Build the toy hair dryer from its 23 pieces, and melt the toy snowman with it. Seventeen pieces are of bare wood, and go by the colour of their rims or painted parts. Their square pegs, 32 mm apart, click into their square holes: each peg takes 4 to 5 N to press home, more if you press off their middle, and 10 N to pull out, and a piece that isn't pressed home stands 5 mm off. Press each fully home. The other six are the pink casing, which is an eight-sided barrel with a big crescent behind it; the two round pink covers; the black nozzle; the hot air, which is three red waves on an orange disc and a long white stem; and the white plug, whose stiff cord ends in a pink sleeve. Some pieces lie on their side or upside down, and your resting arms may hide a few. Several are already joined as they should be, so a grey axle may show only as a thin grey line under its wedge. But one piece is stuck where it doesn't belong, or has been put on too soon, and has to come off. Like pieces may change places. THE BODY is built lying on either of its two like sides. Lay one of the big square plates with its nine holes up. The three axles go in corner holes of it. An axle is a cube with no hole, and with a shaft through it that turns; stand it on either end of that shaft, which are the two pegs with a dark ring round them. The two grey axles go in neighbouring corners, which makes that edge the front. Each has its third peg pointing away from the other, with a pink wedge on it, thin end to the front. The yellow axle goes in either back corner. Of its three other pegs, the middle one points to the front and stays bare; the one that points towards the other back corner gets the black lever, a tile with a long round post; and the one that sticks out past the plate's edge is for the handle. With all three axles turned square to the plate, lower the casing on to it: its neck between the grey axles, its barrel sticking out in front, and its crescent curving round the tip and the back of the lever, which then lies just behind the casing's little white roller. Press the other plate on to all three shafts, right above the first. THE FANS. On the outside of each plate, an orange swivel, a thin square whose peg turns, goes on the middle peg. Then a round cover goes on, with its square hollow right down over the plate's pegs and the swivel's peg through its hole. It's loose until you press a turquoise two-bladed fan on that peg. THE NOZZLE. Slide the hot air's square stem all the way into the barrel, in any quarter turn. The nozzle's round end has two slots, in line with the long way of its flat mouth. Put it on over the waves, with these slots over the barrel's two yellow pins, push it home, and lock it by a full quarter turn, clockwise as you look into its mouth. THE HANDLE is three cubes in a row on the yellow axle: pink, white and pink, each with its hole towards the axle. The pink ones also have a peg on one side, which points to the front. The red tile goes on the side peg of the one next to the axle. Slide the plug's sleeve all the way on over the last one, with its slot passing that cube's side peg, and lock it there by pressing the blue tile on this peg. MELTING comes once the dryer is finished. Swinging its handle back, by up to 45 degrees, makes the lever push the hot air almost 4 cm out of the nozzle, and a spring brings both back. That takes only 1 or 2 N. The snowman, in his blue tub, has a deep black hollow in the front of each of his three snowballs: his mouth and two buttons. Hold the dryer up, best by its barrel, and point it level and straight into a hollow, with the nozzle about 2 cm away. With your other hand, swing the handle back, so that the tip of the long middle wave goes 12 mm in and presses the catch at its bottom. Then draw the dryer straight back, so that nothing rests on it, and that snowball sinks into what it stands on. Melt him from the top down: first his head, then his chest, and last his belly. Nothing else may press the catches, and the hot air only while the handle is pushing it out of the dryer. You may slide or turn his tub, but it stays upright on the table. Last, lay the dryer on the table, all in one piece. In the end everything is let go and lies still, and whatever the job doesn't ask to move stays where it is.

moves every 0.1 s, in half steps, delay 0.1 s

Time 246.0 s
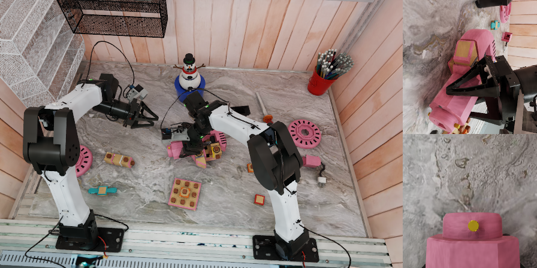C560 R483700351445583488479500598060 L463680369589545493544411492043

R490504500
R492504499
R492504499
R494504499
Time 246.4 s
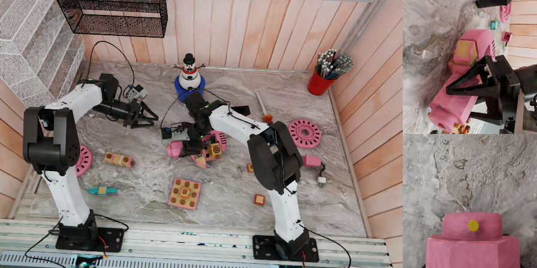C560 R482700351444582488480500598060 L463680369589545493544411492043

R494504499
R494504499
R494504499
R494504499
R494504499
R494504499
R496502499
R500500498500500500490
R500500498500500500525
R500500498500500500525
R502498498500500498517
R508496497
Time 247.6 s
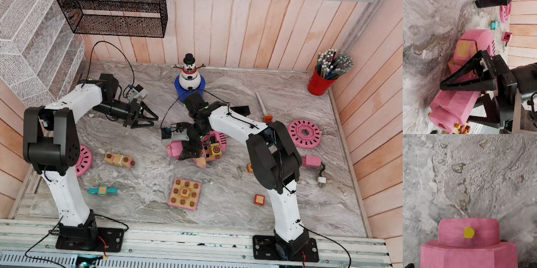C560 R481700351442581488479500598083 L463680369589545493544411492043

R510496496
R510494496
R513488496
R518482497
R528464499
R541448501
R549426500501500494500
R558406504503502493500
R550398483507508484500
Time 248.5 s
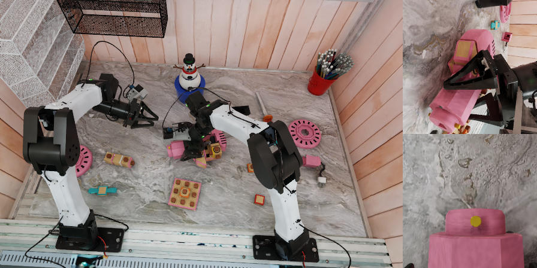C560 R484699351444582485479504598083 L463680369589545493544411492043

R537396457508514476500
R524404419507524460500
R517420385505534446500
R522442366501542437508
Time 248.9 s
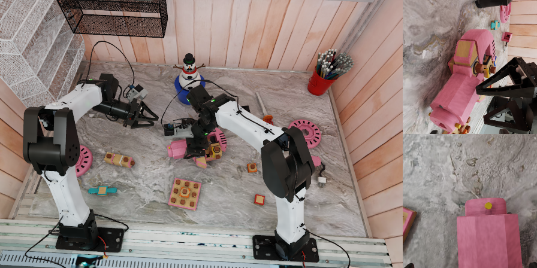C560 R486688345451587490484503599083 L463680369589545493544411492043

R532456367502550431508
R543468383504556430500
R547474396506556430500
R547476431511550445500
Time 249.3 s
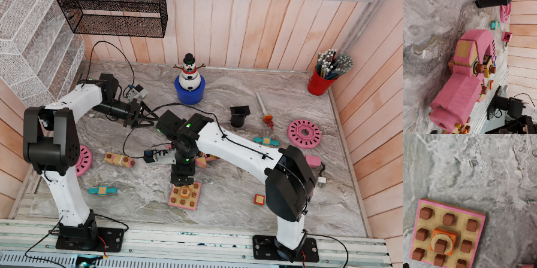C560 R484685318482598492503508600090 L463680369589545493544411492043

R541482458513540457500
R542500487511530470500
R539506505510522478500
R533500513510514486500
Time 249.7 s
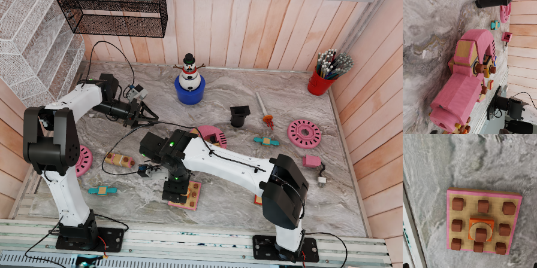C560 R485686311495600496517505598090 L463680369589545493544411492043

R528494511510508488500
R522488512509504492500
R520484513509504492500
R522484512509504492500
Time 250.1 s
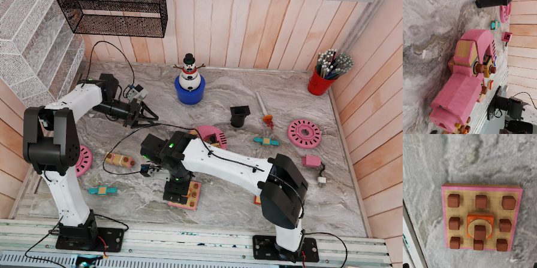C560 R486687311496600496519505598090 L463680369589545493544411492043

R522484510509502492500
R522484510509502492500
R522484510509502492500
R522484510509502492500
R522484510509502492500
R522484510509502492500
R520484509507502493500
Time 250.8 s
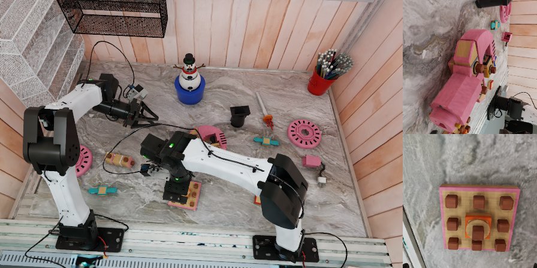C560 R486687312497600497520503598090 L463680369589545493544411492043

R515484505505502495500
R509484503
R503484504
R502486502
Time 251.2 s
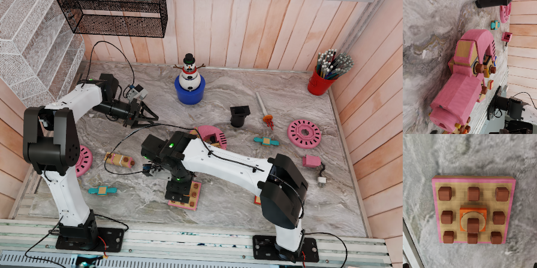C560 R488687312501600499520501598090 L463680369589545493544411492043

R500484502
R500484502
R500484502
R500486502
R500484502
R500486502
R498486502
R498486502
R500508502
R503530504
R503550504503502504500
R499556506503504504500
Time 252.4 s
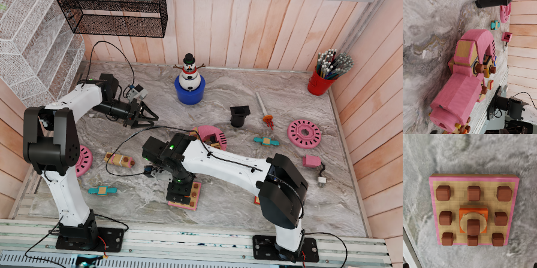C560 R490692311503600498520502598090 L463680369589545493544411492043

R492552512505504507500
R488550512505502507500
R488554512503502508500
R488556512503502506500
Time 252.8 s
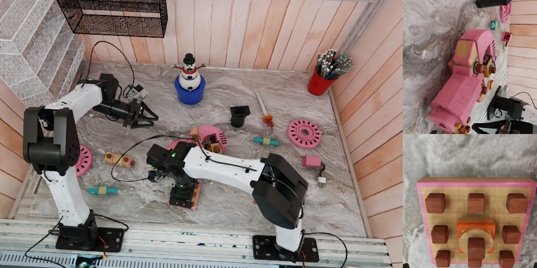C560 R490699311502600499521501598090 L463680369589545493544411492043

R490544512
R492528510
R493512509
R495508507
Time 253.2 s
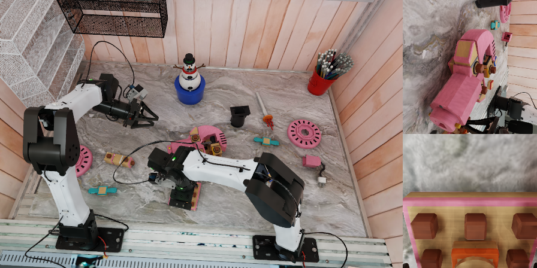C560 R489704312500600500521500598090 L463680369589545493544411492043

R499508506
R501508504
R503508504
R503508504
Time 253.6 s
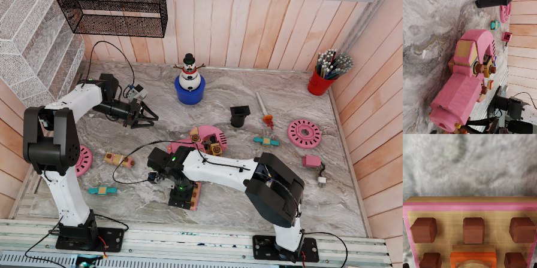C560 R488704312499600500521500598090 L463680369589545493544411492043

R503508504
R503508504
R503508504
R503508504
R503508504
R503508504
R502506502
R502504500
hold
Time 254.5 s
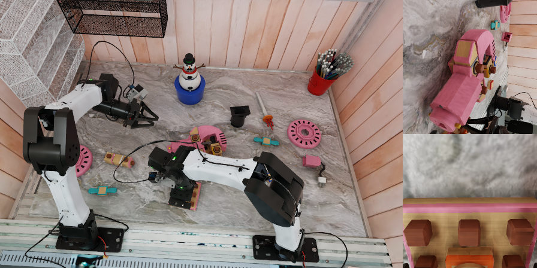C560 R489705313499600500522500598090 L463680369589545493544411492043

hold
hold
R500500500500500500473
R500500500500500500473
R500500500500500500486
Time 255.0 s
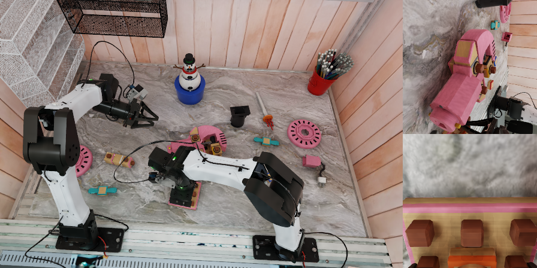C560 R489705313499600500522500598077 L463680369589545493544411492043

R500500500500500500488
R500500500500500500488
R500500500500500500488
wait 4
R500490500
R500478500
R500450500
R500420502
R502392512502496502490
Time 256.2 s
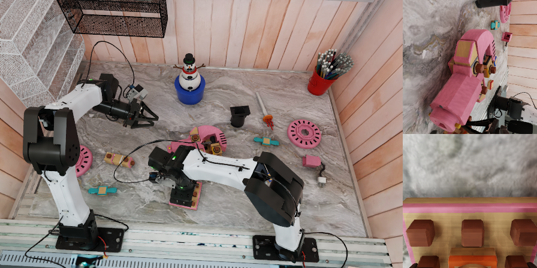C560 R489703312501600499522501598077 L463680369589545493544411492043

R507376519503494504490
R524370530502488502490
R535370539500482502490
R548392557500474502490
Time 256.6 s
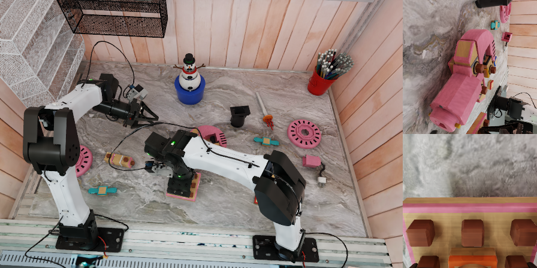C560 R489687319499600500521500598077 L463680369589545493544411492043

R556416567500468500490
R568446588500458498490
R569466606500450500490
R562484603500448498490
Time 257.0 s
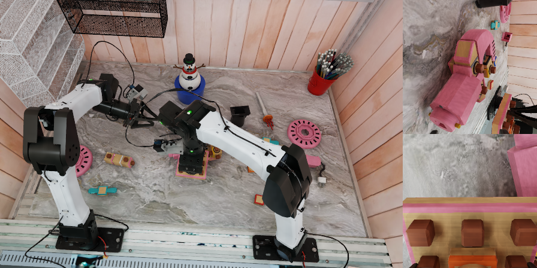C560 R497678332498600501512499599077 L463680369589545493544411492043

R553494594498448498490
R539492574498452498490
R531486564498456500490
R524484543498462500490
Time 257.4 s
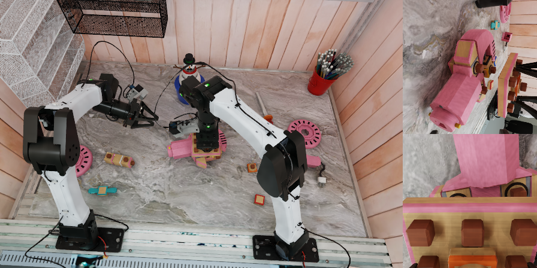C560 R506678350499600501495499600077 L463680369589545493544411492043

R517486529498468500490
R512488512498478500490
R504488499498484500490
R501488494498488502490
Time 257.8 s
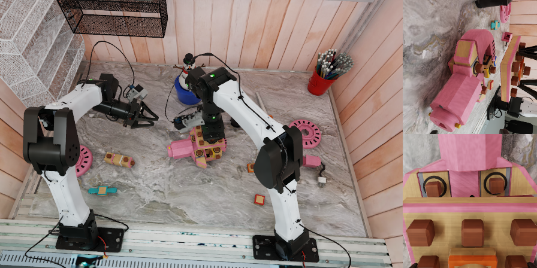C560 R509678356499600501483499599077 L463680369589545493544411492043

R499488492498492502490
R497488494498494502490
R497488494498494502490
R497488494
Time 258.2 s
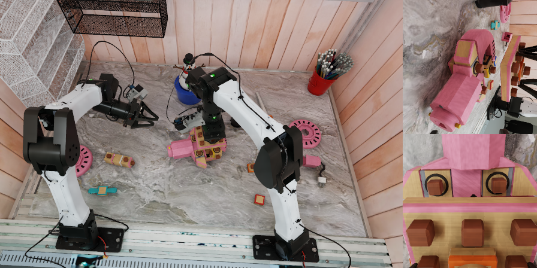C560 R510678356499600500481500598077 L463680369589545493544411492043

R497488494
R497488494
R497488494
R497488494
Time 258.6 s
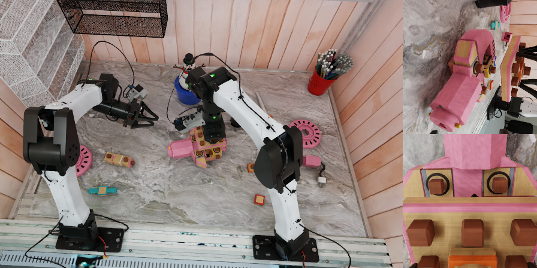C560 R510678355500600500481500598077 L463680369589545493544411492043

R497490496
R495490497
R495490497
R495490497
R495490497
R495490497
R495490497
R495490497
R495490497
R497494496
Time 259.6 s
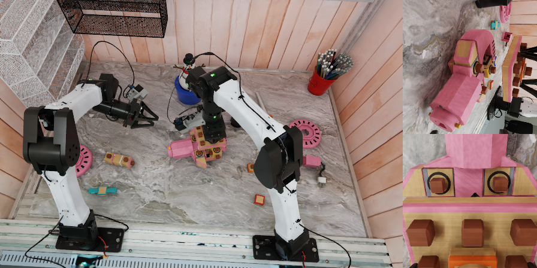C560 R510677355499600500480500598077 L463680369589545493544411492043

R497496494
R497496494
R497496494
R497496494
R497496494
R497496496
R497496496
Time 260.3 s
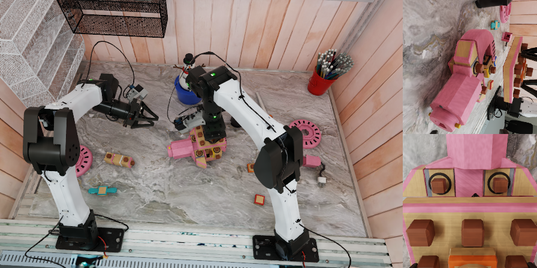C560 R509677355499600500479500598077 L463680369589545493544411492043

R498496498
hold
hold
hold
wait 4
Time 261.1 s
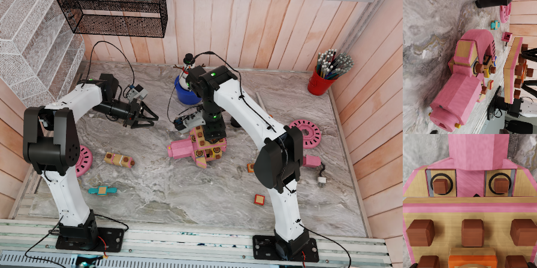C560 R509677355499600499479500598077 L463680369589545493544411492043

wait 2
R491514497505500503490
R483530495511500506490
R485542495507500505490
R484530501507500503490
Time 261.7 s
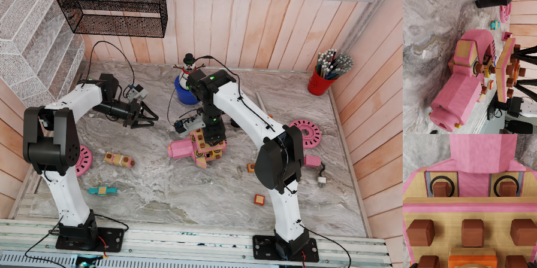C560 R510682354500600498479502598077 L463680369589545493544411492043

R480504512509502507490
R487498508509502505490
R492498503505502503490
R494498501
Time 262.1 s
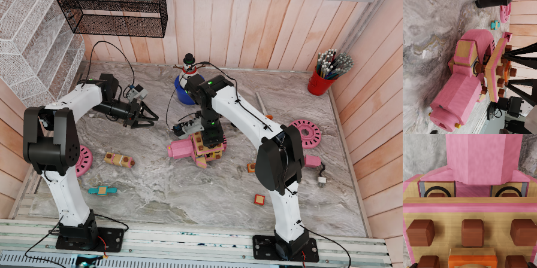C560 R508684354498600500478500598077 L463680369589545493544411492043

R496498499
R496498499
R496498499
R496498499
R496498499
R498498498
R497498496
R497498496
R497498496
R497498496
R497498496
R497498496
R495500497
R495500497
R497500496
